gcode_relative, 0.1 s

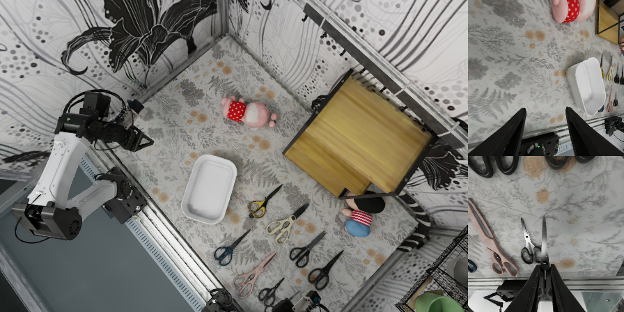R 165 -378 71, -1 5 -100, -13 -99 -5, 18. L 198 354 163, 45 -32 -83, 14 -90 42, 59. Camera 272 -18 997, 13 14 -98, 74 -68 0

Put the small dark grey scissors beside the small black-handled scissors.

T1 G91 G1 X-2.3 Y-8.1 Z-13.5 A0.3 B0.1 C-0.4 S0.0
T2 G91 G1 X0.0 Y0.0 Z0.0 A0.0 B0.0 C0.0 S58.8
